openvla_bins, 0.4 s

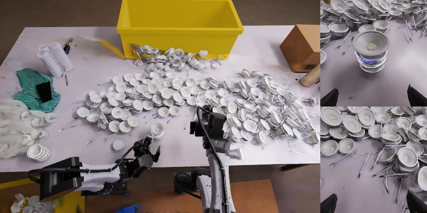R 206 86 841, -3 -23 97, 100 -1 2, 91. L -50 199 886, 35 -48 80, 92 35 -19, 91. Camera 950, 1 -51 -86

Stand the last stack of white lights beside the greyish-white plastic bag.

128 129 128 127 128 128 255 128 130 133 128 128 128 255
